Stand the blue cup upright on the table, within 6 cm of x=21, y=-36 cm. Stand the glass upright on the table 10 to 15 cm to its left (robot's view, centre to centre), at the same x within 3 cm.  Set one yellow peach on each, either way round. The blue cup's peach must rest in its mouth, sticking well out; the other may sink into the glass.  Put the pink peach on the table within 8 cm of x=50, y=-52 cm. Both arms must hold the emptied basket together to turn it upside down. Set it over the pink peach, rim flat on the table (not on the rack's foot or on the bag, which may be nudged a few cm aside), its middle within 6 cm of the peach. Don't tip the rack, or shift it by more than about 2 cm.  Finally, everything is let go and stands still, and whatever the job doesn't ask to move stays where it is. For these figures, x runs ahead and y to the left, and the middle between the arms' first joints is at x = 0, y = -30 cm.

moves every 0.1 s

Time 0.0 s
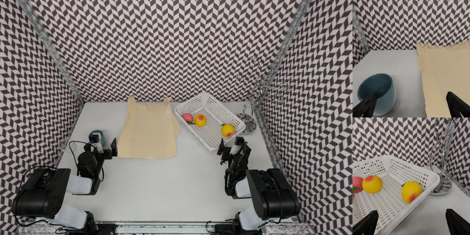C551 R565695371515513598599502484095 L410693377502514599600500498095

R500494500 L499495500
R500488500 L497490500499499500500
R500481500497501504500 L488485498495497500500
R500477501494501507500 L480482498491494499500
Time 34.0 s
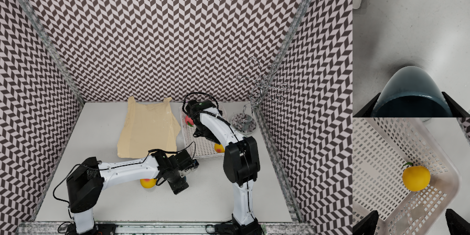C551 R542693372543590511575472440095 L500711328524596513547500412078

R500498500 L498511499
R500498500 L497511499
R500498500 L497511499
R501498500 L497510499
R501498500 L498508499
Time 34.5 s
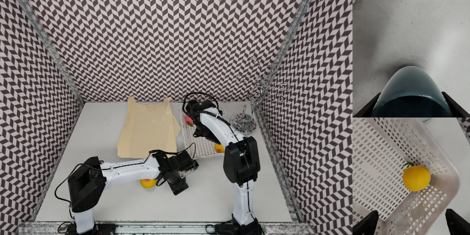C551 R541692372543590511575472440095 L500713328522597512547500411078

R501498500 L499504500
hold
hold
hold
hold
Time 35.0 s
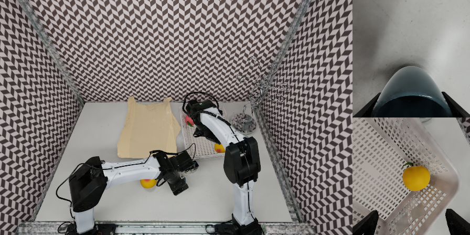C551 R541692372543590512575472440095 L500714328522597512547500411078

R504507501 L500499500499500500518
R508513502 L500499500499500500518
R514525504 L500499500499500500512
R518533508
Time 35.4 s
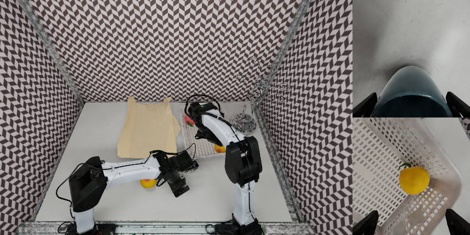C551 R544696371543590510574471439095 L500714328522597512547500411094

R515531510
R514532513 L499495499
R513533515503498501500 L498490498
R510529512502498501500 L497490498
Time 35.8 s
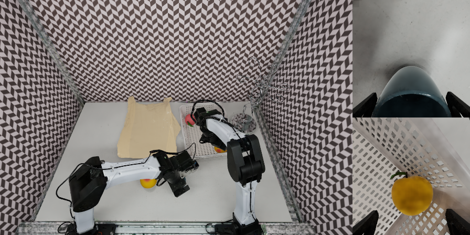C551 R551707372543590509573471438095 L500713328522597512547500411094

R510527512 L495477498
R508528511501497501500 L493465497
R506526508 L494451499
R504522506499497500500 L493443501
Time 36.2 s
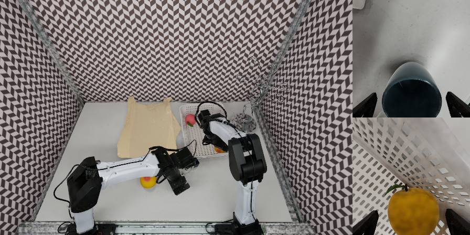C551 R554712374542590512574474438095 L500705328522597512546500411094

R501517506 L492450500
R500515503497498499500 L485455502500498500500
R500514501497498499500 L477459503499496502500
R500514500496499499500 L478466503499496502500
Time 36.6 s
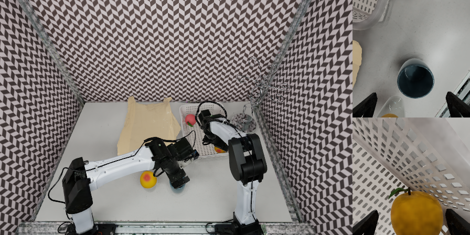C551 R554713375542590514574475438095 L499692331523597513548501412094

R500514500496499499494 L471471508500493500500
R501514499496499499494 L462478511501490498500
R500511500496499499487 L457482513501488498500
R500506500498499500487 L454486514501486498494
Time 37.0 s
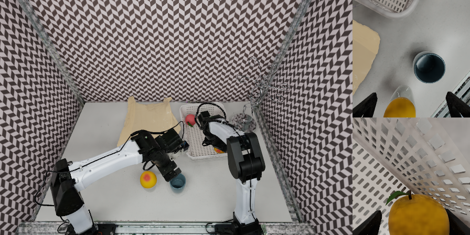C551 R554716375542590511574473439085 L490686335523596516555501416094

R500502501499499500487 L457489514502485498494
R500498501500500500487 L455493515502485498500
R500498502501500500487 L468494510501488498500
R499498502501500500487 L469493513503488497500
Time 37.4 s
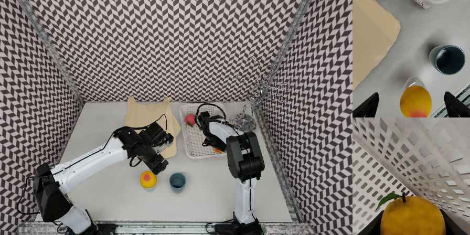C551 R554717375543590510575472440069 L477684341522595520567500426089

R500498501501500500487 L468492514503487497500
R500498501501500500487 L460493516503485497500
R500498501501500500494 L468492513503488497500
R497494502501500500494 L469492513504488497494
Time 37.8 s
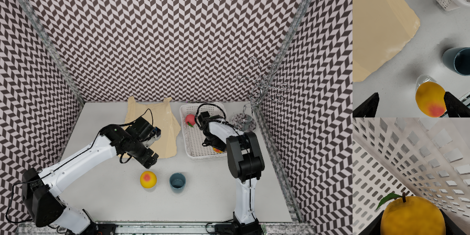C551 R554717375543590510575472440067 L467682346521595524576500435089

R495491502501500500494 L467493513504488497494
R493488502500500500504 L462493516504486497495
R494491499 L469493513504488497500
R491485496 L471492512504489497495
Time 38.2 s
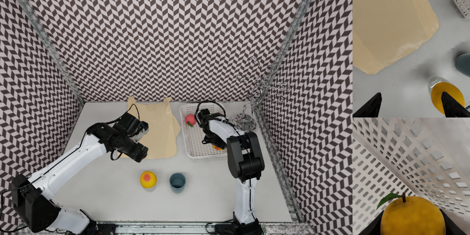C551 R554714377542590512575473439068 L455680352519593530584500446081

R486480494 L468494513504488497500
R481473495 L461493516504486497500
R485480494 L470494512504489498500
R487478491497502499500 L472493512504490498500
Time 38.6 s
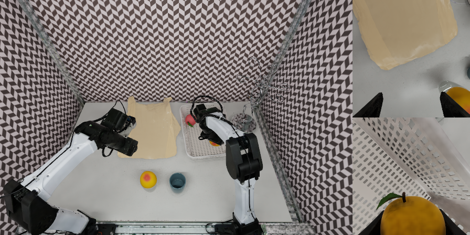C551 R548706378541590514576475440068 L444679357515592536591501459078

R488476487496502499500 L470494513504490498500
R485468489497502499500 L462493516505487498500
R487476489497501499500 L471493511505490498500
R487476485496500499500 L473492511505491498494
